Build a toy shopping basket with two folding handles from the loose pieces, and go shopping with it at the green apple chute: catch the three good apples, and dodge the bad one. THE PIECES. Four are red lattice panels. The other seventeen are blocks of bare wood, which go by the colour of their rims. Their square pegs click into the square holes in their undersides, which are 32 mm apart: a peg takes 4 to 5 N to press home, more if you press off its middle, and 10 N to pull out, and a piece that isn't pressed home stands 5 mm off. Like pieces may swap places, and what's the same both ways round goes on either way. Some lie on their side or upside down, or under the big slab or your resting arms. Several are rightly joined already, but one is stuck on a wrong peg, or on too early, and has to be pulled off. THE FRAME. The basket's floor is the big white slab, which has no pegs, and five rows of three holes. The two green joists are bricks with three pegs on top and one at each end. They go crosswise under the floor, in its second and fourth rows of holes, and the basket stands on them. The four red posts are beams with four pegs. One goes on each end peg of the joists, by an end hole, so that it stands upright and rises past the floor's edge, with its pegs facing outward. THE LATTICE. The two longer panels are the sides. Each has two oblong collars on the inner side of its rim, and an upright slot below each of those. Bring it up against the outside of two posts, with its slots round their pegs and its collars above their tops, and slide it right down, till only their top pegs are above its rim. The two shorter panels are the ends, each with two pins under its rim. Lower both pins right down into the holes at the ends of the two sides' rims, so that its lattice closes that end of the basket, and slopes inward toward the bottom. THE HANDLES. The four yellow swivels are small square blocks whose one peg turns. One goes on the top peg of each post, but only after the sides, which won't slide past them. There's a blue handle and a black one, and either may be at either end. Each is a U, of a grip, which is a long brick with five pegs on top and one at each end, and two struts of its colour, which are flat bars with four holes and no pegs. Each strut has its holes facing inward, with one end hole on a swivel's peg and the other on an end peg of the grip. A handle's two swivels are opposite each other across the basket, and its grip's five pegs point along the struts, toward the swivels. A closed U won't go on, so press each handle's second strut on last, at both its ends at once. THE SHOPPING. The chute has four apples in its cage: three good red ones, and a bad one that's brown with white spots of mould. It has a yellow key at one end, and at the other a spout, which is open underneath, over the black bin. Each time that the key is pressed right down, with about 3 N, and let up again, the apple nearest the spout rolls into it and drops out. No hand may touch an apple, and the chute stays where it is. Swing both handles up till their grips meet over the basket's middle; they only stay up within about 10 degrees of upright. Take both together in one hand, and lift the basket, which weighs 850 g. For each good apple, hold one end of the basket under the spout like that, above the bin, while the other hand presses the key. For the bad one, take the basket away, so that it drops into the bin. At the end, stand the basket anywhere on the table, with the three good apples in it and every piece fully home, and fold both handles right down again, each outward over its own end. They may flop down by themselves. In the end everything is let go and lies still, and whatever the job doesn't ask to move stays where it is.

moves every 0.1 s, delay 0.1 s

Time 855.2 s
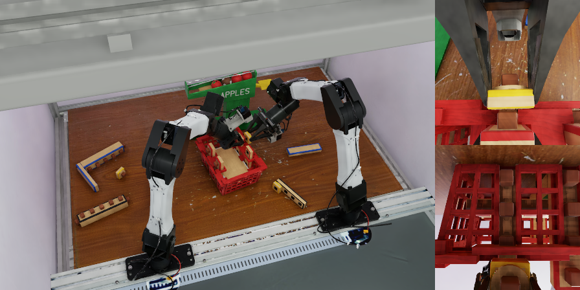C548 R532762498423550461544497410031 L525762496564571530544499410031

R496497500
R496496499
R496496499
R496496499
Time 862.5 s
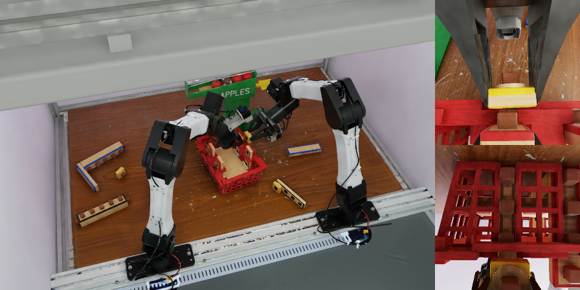C548 R533761499423550460545498411031 L525762496563571531545499410031

R502500503
R501500501
hold
R499500501500501500500
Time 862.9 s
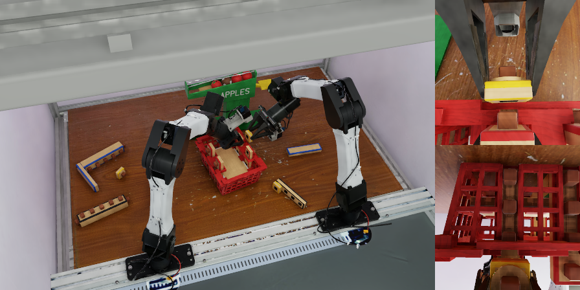C548 R533761499423550461545498411031 L525762496563571531545499410031

R497500500500502500500
R495500499
R494500497
R495500496
R494499494
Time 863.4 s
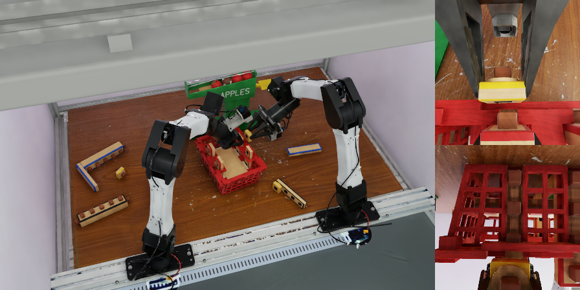C548 R533762500422550462543499410031 L525762496563571530544499410031

R496498495
R497498495
R499497496
R499497496
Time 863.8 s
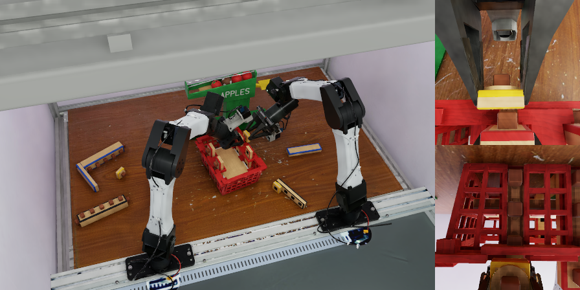C548 R531762500422550462543498410031 L525762496563571530544499410031

R499497496
R499497496
R499497496
R499497496
R500497496
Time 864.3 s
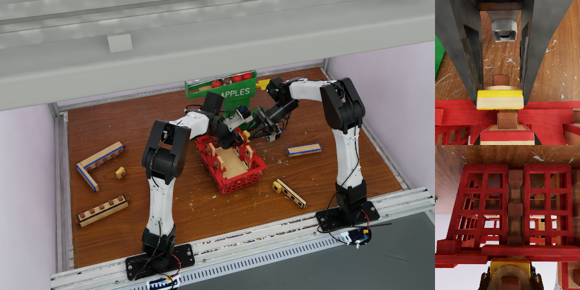C548 R531762500422550462543498410031 L525762496563571530544499410031

R500496496
R499496497
R499497497
R499497497
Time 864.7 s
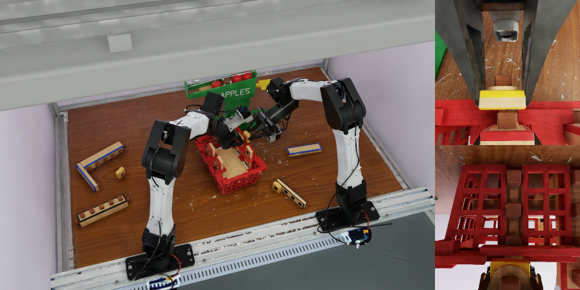C548 R532762500422550462542497409031 L525762496563571530544499410031

R499497497
R499497497
R499497497
R499497498
R499497498
R499497498
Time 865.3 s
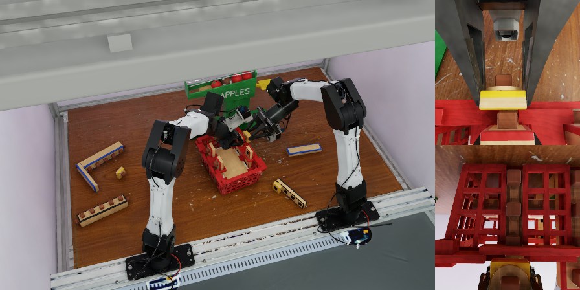C548 R532762499422551463542498409031 L525762496563571530544499410031

R499497498
R499497498
R499497498
R499498498
R499498499
R499498499
R497494495498499502500
R495490492497498504500
R495489491496497504500
R496488491496497504500
R495487490496497505500
R495486490496497506500
R494485490496497506500
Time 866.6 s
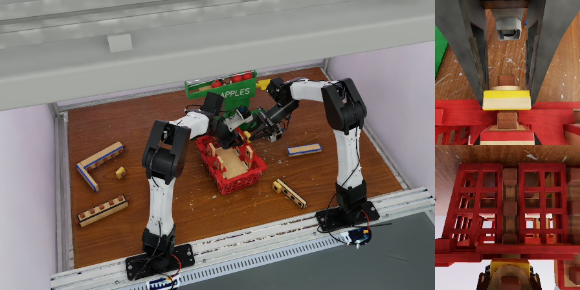C548 R532762499423551462542497409031 L525762496564571530544499410031

R494485490496497506500
R495489493498498505500
R495492495499498504500
R495495496499498503500
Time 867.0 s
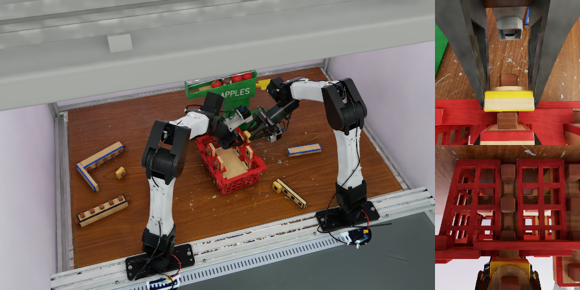C548 R532761498422550462542497409031 L525762496563571530544499410031

R495498498500499502500
R495500499
R495500498
R495500498
R495500498
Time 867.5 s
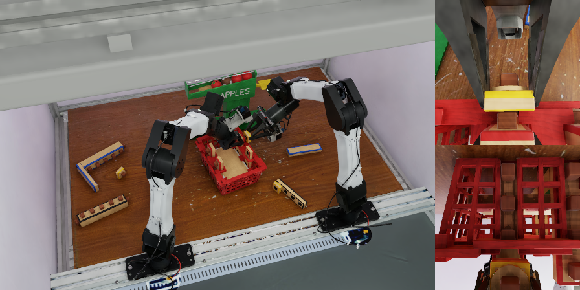C548 R532761498422550462542496409031 L525762496563571530544499410031

R495500498
R495500498
R495500498
R495500498
R495500498
R498503501502499500500
R500506503503500499500
R501508504504500498500
R501509504504500498500
R502510505503500497500
R504511506502501496500
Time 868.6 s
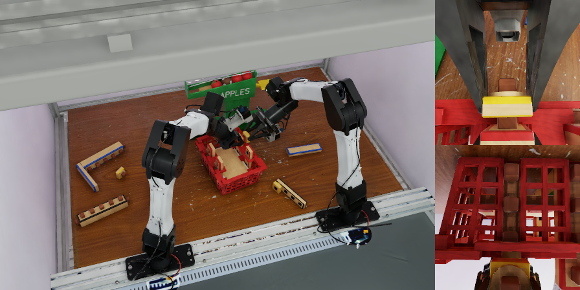C548 R531761498423551462543499410031 L525762496563571530544499410031

R506512508502502496500
R507513508502502495500
R503505503500501498500
R499498497498500501500
R499498498
R499498498
R500498498
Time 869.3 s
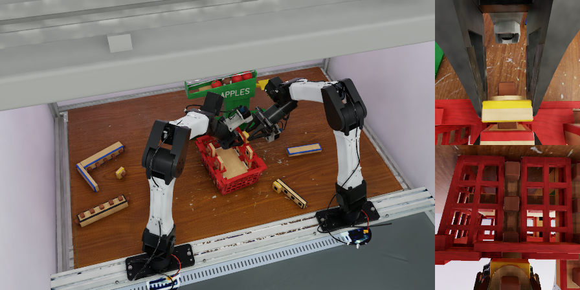C548 R530761498423551462543499410031 L525762496563571530544499410031

R500498499
R500499498
R500498498
R500498499
R500499498
R500498498
R500498498
R500499498
R500499498
R500499498
R500498498
R500498498
R500498498
R500498498
R500499498
R500499499
hold
R499498499
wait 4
R494495494498499503500 L504496501502501499490
R489493489497497504500 L507493503503502497490
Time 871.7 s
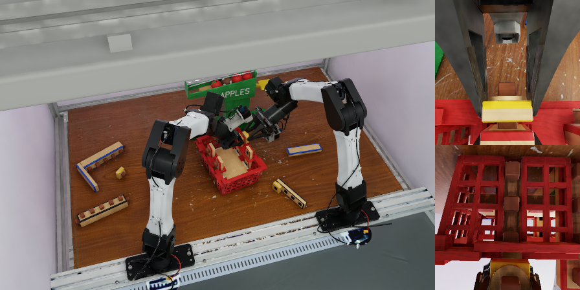C548 R530761498423551462543499410031 L525762496563571530544499410031

R489493490498497504500 L507493503503502497490
R487490487497496506500 L511489504505503496490
R486489485497496507500 L514486505507504495490
R484487483497495507500 L516483506508505494490
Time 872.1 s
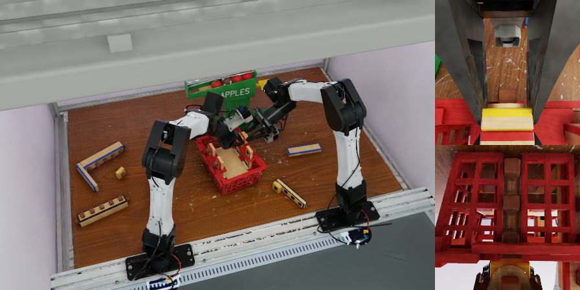C548 R529761497422550462543498410031 L525762496564571530544498410031

R484488483497495507500 L516483506508505494490
R484487483497494506500 L518481507509505494490
R484487483498494506500 L520479507509506493490
R484487483498494505500 L522477508510506492490
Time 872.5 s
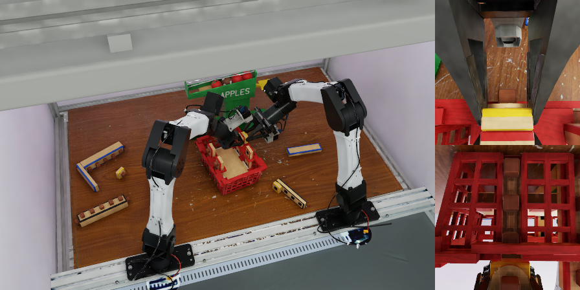C548 R529761497422550462542498409031 L525762496564571530544498410031

R484487483499494505500 L522476508511506492490
R484487483498496506500 L522476508511506492490
R485488483497497507500 L522477508511506492490
R485488483496496509500 L522476508511506492490
R486488484496493510500 L522476508511506492490
R485488484496490509500 L522477508510506492490
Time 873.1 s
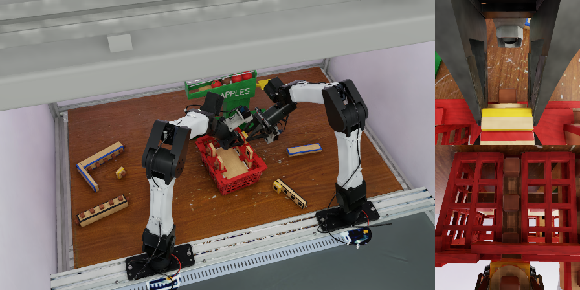C548 R529761497421550464541498409031 L525762496564571530544498410031

R485487484497489507500 L522477508511506492490
R484487484497491507500 L522477508511506492490
R485488484497494508500 L522477508511506492490
R485488484497495508500 L522477508511507492490
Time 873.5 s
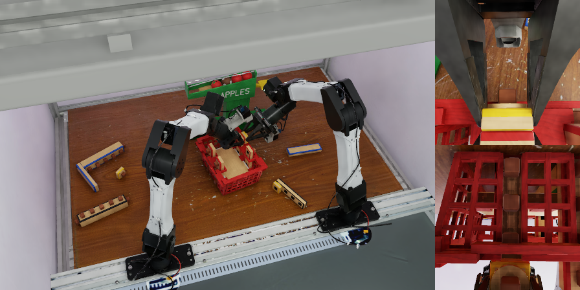C548 R529761497423551462543498410031 L525762496564571530545498411031

R485488484497495508500 L522477508511507492490
R485488483497494508500 L522477508511507492490
R485488484497494508500 L522477508511507492490
R485488483497494508500 L522477508511507492490
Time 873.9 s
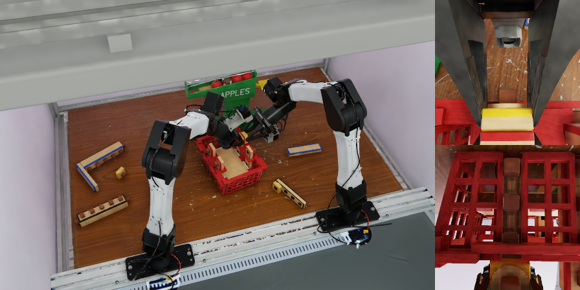C548 R529761497422551462542498409031 L525762496564571530545498411031

R485488484497494508500 L522477508511507492490
R485488483497494508500 L522477508511507492490
R485488484497494508500 L522477508511507492490
R489491487498495506500 L517482506509505494490
R492494491498497504500 L512487504506504496490
R495496494499498503500 L507491503504502497490
R497498496499499502500 L504495501502502499490
R499499498499499501500 L501498500501501500490
R500500500500500500500 L499500499500500500490
R500500500
R502502502500500499500 L497502498499500501490
R503503503500501498500 L495504497498499502490
R504504505 L493506496497498503490
R506505506501502497500 L491508495496498503490
R506505507501502497500 L491509495496498503490
R506505507501502497500 L491509495496498503490
R506505506501502497500 L491509495496498503490
R506505506501502497500 L491509495496498503490
R506505506501502497500 L491509495496498503490
R506505506501502497500 L492509495496498503490
R506505507501502497500 L493508494496498503490
R506505506501502497500 L493509494496499503490
R505505505501502497500 L493509494496499503490
R505505505501502497500 L493509494496499503490
R504505505501501497500 L494508494496499503490
R504505505501501497500 L493508494496499503490
R505505505501501497500 L493508494496499503490
R505505505501502497500 L493508494496499503490
R504505505501502497500 L494508494496499503490
R504505505501501497500 L494509494496499503490
R505505505501501497500 L493508494496499503490
R505505505501501497500 L494508494496499503490
R505505505501502497500 L494508494496499503490
R504505505501502497500 L494508494496499503490
R504505505501501497500 L494508494496499503490
R505505505501501497500 L494508494496499503490
R505505505501501497500 L494508494496499503490
R504505505501502497500 L494508495496499503490
R504505505501502497500 L494507496496499503490
R504505505501501497500 L495507496497499503490
R503503502501501499490 L497503497499499501490
R500500499501500500490 L500500499501500500490
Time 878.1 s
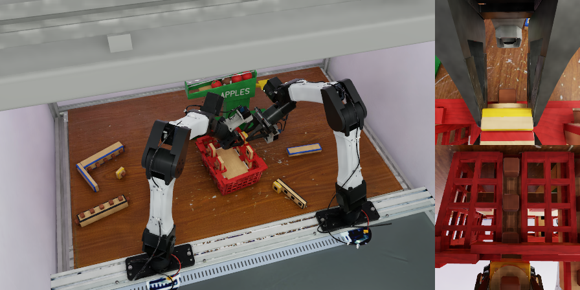C548 R529761497423551462542497409031 L525762495564571531545498411031

hold
R502500502
R502500502 L500501499500500500530
R503500502 L500501499500500500530
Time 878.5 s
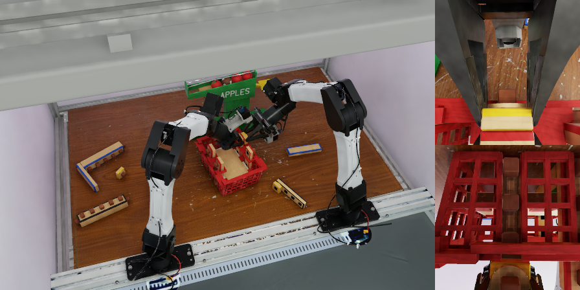C548 R529761497422550462543497410031 L525762495564571531545498411033

R502500502 L500501500500500500526
R502500503 L503495504503501499500
R502500503 L504495504504502499500
R502500502 L504495504504502499500
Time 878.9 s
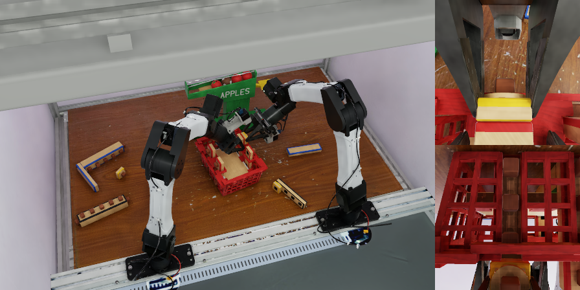C548 R529761497422550462543498410031 L524764494562572530547496412060

R502500503 L504495504504502499500
R502500502 L504495504504502499500
R502500502 L504495504504502499500
R502500503 L498488501504502499500
R502500502 L492482498504502499500
R502500502 L483470497503500500500
R502500502 L478459500504498500500
R502500502 L484462502504498499500
R502500502 L484461509503493500511
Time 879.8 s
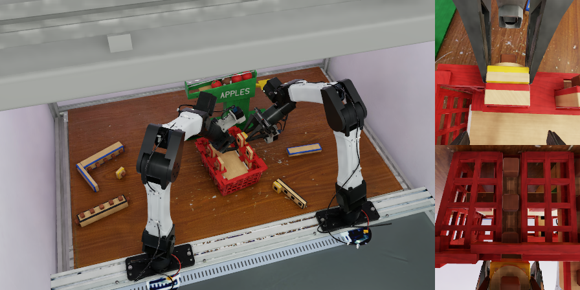C548 R529761497422550462543498410031 L518759491560574530550495413060

R502500502 L480463513501487502511
R502501503 L473467516499481503506
R502501502 L468470516499477503500
R501500502 L466477514499476503500
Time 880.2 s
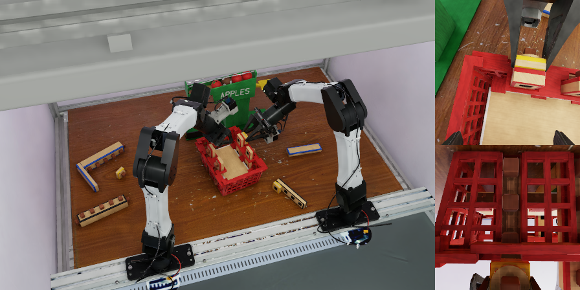C548 R529761497422550462543498410031 L511752493553577535560494421070

L465481513499475503500
L464483513500474503500
L464483513501474503500
L463484512502473502500
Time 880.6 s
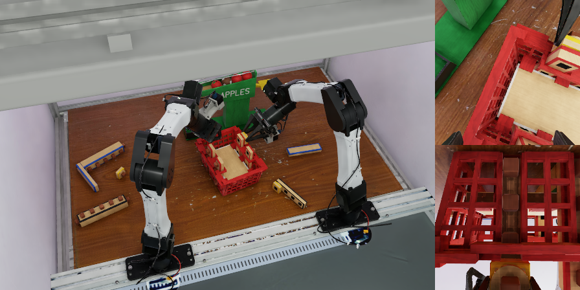C548 R529761497422550462543498410031 L499751494539583541578493438070

L463487511502473502500
L462491509502473502500
L462495507501473503500
L462497505502473503500
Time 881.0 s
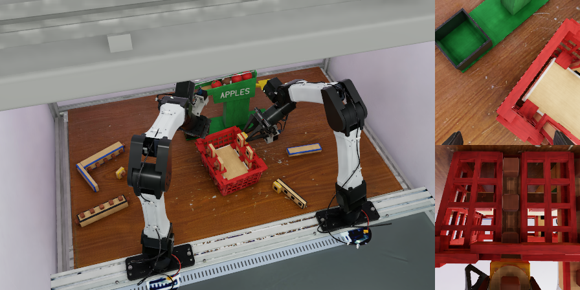C548 R529761497422550462543498410031 L488749495524585547592496461070

L462497505503473503500
L461497503504473503500
L461496504505473503500
L461496504506472503500
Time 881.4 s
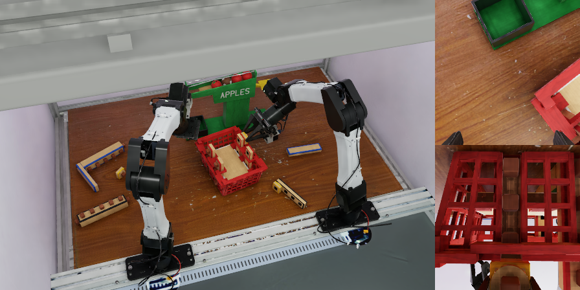C548 R529761497422550462543498410031 L477752493508587548599499486070

L461496504507472503500
L460497504508472503500
L460497504509472503500
L460497503511472504500
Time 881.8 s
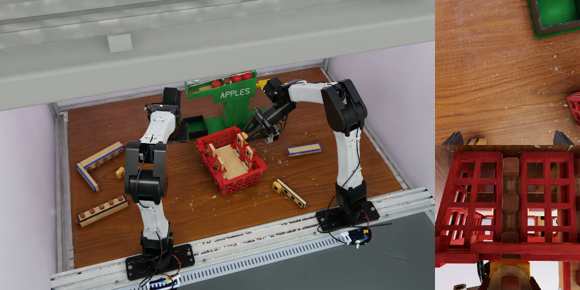C548 R529761497423551462543498410031 L465756490492588546599502513070

L461497502511473505500
L461497501512473505500
L461497501513472505500
L461499499513472506500
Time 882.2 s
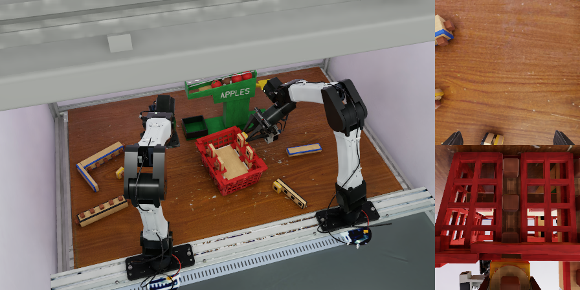C548 R529761497423551462543498410031 L454760485476587544592506538070

L461500498514472506500
L462502496514472507500
L462503495515472507500
L464505494515474508500
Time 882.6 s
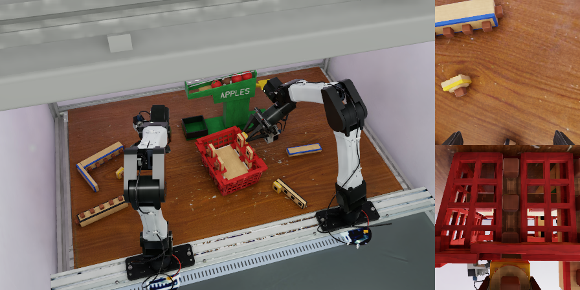C548 R529761497423551462543498410031 L444765480461583539579509561070

L468504495515477508500
L474500499514482507500
L479498503514485506500
L482496506513488506500
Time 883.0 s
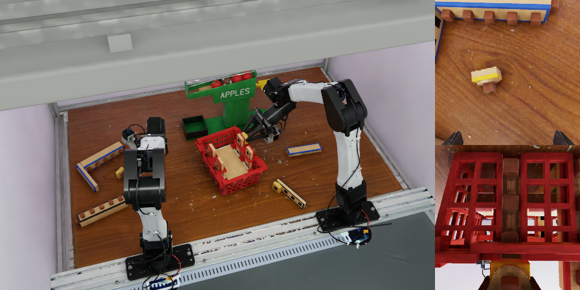C548 R529761497423551462543498410031 L436771474449580533564509576070

L484497505512490506500
L486496506511492505500
L489493508509494505500
L490492509509495504500
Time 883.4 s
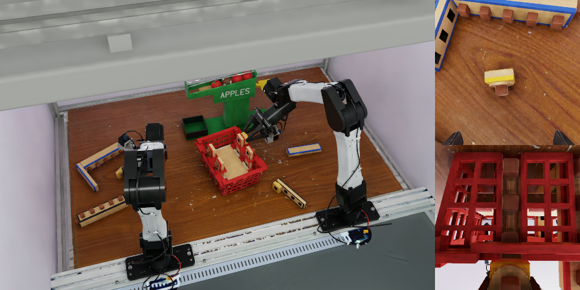C548 R529761497423551462543498410031 L433774471445577532558507581070

L491493509508495504500
L491496506507495504500
L491498505507495504500
L491498505507495504500
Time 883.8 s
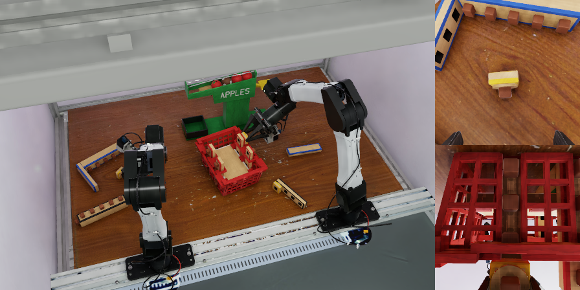C548 R529761497423551462543498410031 L432775471443576533555505583070

L491496507506496504500
L492493509506497504500
L493492510506498504500
L494492509505498504500
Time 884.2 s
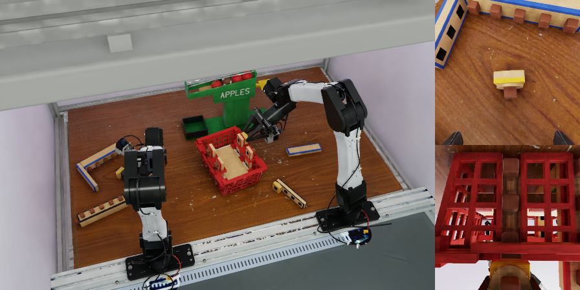C548 R529761497423551462543498410031 L431776470442575533553504584070

L494493509504498503500
L494492509504498503500
L494492509504498503500
L494492509504498503500
L494492509504498503500
L494492509504498503500
L495493509504498503500
L496494509504499502500
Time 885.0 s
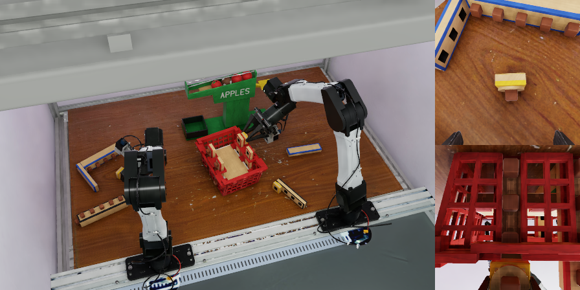C548 R529761497423551462543498410031 L431776470441574533552504585070

L497495507503500502500
L498497505
L499497504
L499498503
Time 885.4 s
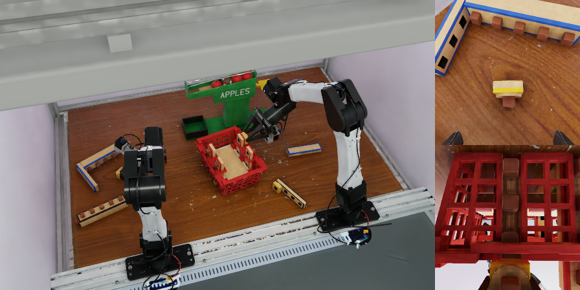C548 R529761497423551462543498410031 L430775471440572534552502586070

L500499503
L500499503
L500499503
L500499503
L500499503
L500499503
L500499502
L500499502
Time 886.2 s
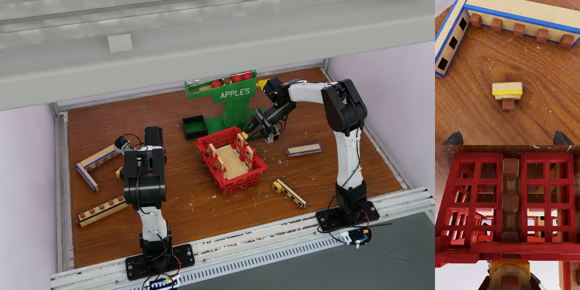C548 R529761497423551462543498410031 L430775472439572535552502586070

L500499502
L497503503
L494506505
L489512507501500500500
L487515508
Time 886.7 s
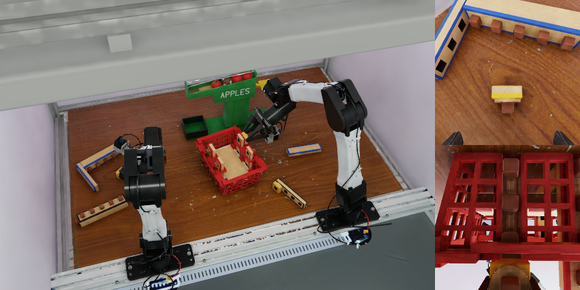C548 R529761497423551462543498410031 L429776473439571534551502586070

L491512507
L494513507
L496513506501503498500
L496516505501503498500
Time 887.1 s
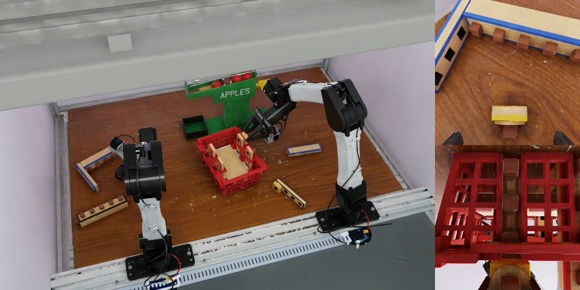C548 R529761497423551462543498410031 L424778475437570534549502587070

L499514503500503498500
L500512503500503498500
L500511503500503498500
L499512502500503497500
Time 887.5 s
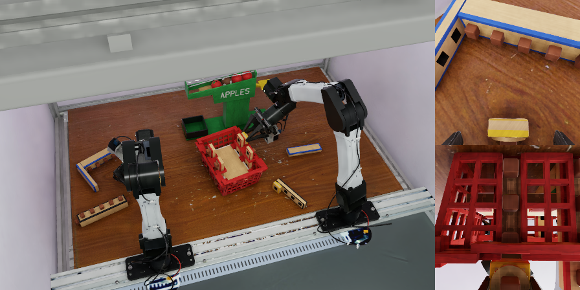C548 R529761497423551462543498410031 L422781476437569535549501587070

L499513502500503497500
L500513502500503497500
L502512501499503497500
L504510500499503497500
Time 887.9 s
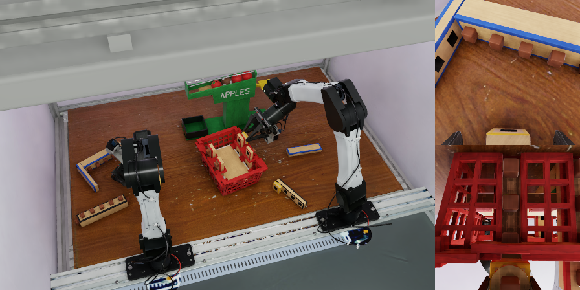C548 R529761497423551462543498410031 L420782477437569535549500587070

L505508499499503497500
L505507499499503498500
L505508498499503498500
L505508498499503497500
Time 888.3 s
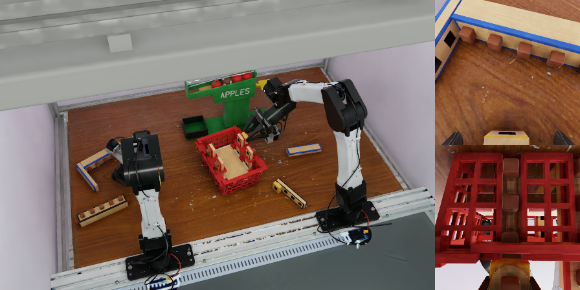C548 R529761497423551462543498410031 L420783478437569536549500587070

L505508497498503497500
L505508497498502497500
L505508497498502497500
L505508497498502497500
L505508497498502497500
L505508497498502497500
L505508497498502497500
L504508497498502498500
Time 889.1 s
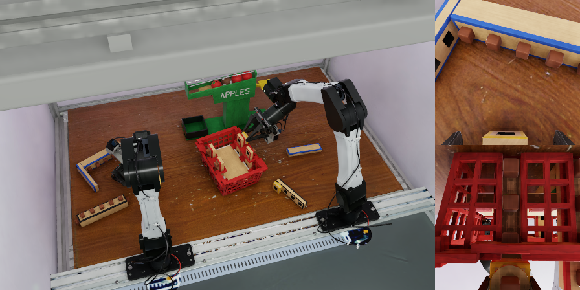C548 R529761497423551462543498410031 L420783478437569536550500587070

L504507496498502498500
L503505497
L501502499
hold
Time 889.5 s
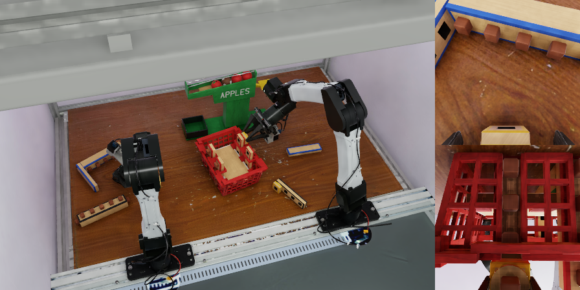C548 R529761497423551462543498410031 L421784477439570536551500586070

hold
L500501499500500500460
L500500499500500500460
L500500499500500500460
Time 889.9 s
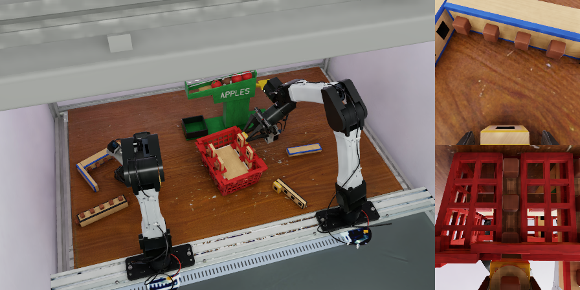C548 R529761497423551462543498410031 L421785477439570536551500586042

L500500499500500500468
L500500499500500500470
L500500499500500500470
L500500499500500500470
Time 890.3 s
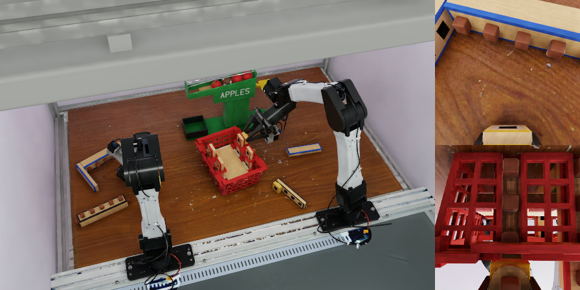C548 R529761497423551462543498410031 L421785477439570536551500586030

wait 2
L500496500
L500492499
L500485499
L500478500
L500473502
L499470506
L499476506
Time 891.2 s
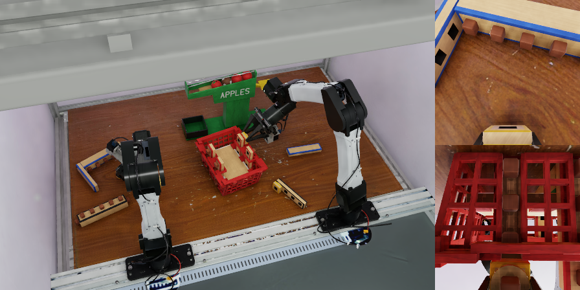C548 R529761497423551462543498410031 L422781476439571535551501586030

L499483505
L500488504
L499489505
L499487507503500501490
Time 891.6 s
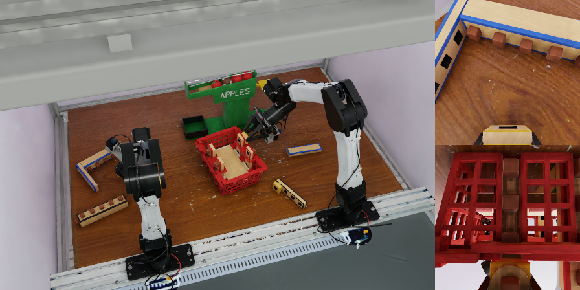C548 R529761497423551462543498410031 L422779475439572534551502586030

L499487507503500501490
L499487508503500501490
L498487508504500501490
L498486508504500501490
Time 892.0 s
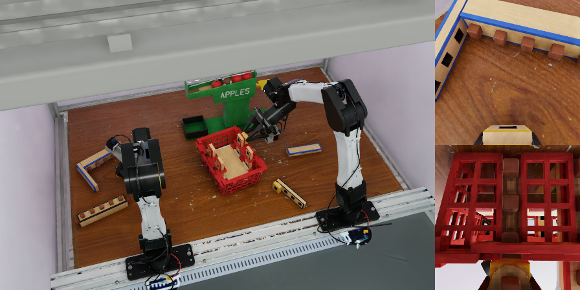C548 R529761497423551462543498410031 L422780475440572534551503586030

L498486509504500501490
L498486509504500501490
L498486509504500501490
L498486509504500501490
L498486509504500501490
L499488507504500501490
L499492504
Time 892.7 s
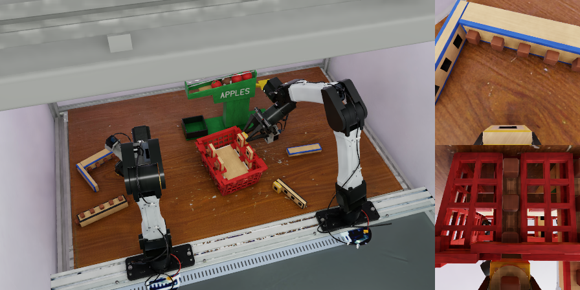C548 R529761497423551462543498410031 L421778476439571535551501586030

L500497501
hold
hold
R501505499500500498490 L505497502499503499490
R502510498499500497490 L510496502497506499490
